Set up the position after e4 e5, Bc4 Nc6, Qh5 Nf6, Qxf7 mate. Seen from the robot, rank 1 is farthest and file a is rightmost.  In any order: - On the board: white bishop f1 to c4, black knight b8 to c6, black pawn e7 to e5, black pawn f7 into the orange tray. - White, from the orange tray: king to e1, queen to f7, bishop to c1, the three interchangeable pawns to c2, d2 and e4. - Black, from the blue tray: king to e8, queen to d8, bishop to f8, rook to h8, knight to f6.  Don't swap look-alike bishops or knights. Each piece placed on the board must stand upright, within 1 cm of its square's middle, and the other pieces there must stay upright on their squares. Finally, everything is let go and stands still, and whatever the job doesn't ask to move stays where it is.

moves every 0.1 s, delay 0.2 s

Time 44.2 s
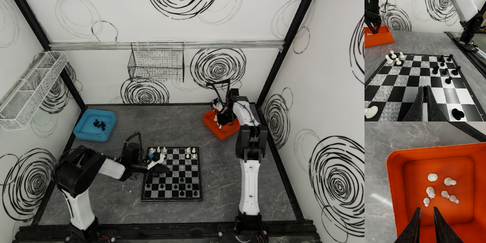C550 R554711424481593532586500550023 L482709349594534500502495400008

L502493497506503495500
L502493497506503495500
L502493497506503495500
L502493497506503495500
L502493498507503495500
L502494499506503496500
L502493501506502496500
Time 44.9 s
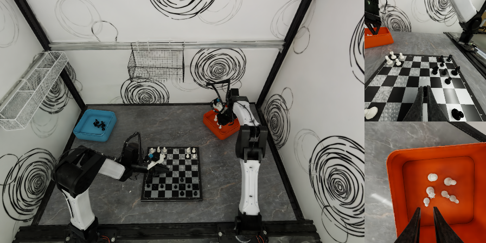C550 R554711424481593532586500550023 L482708349595533500501495400008

L502493501506501497500
L502493502506501497500
L502494502506501497500
L502494502506501497500
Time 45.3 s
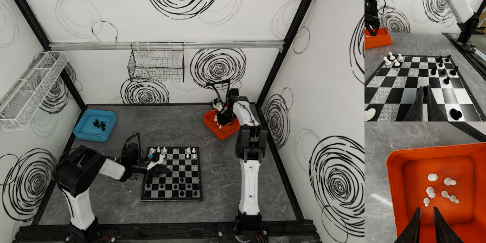C550 R554711424481593532586500550023 L482708348595532499500496400008

L502494502506501497500
L502494502506501497500
L502494502506501497500
L501495501505501498500
L501496501504501498500
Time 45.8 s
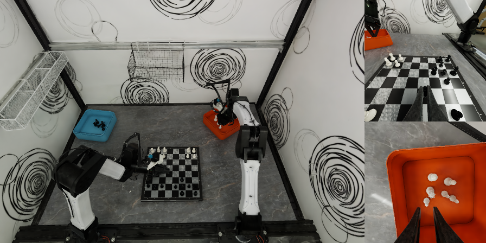C550 R554711424481593532586500550023 L483708349595531499500497400008

L501496501504501498500
L501496501504500498500
L501496501504500498500
L501497501504500498500
L501497502504500499500
L501497502503500499500
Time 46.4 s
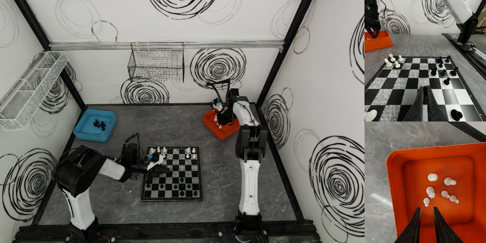C550 R554711424481593532586500550023 L483708348595530499500498400008

L501503503503500499500
L501508503
L501509504503500499500
L501506504504500498500
